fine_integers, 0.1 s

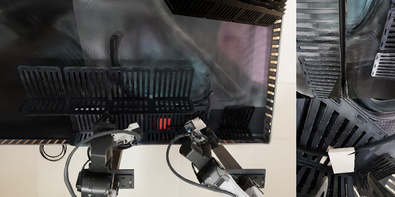R 280 -77 121, 39 -12 -91, 51 -79 32, 65. L 397 278 317, 56 1 -83, -83 1 -56, 8. Camera 603 157 1126, -18 -1 -98, 0 -100 1
28020,-7692,12118,27256,8710,4953,6508,39659,27752,31653,-18720,18804,-5724,781

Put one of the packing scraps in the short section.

28289,-6600,12233,27051,9040,5128,6612,39661,27748,31668,-18718,18803,-5728,0
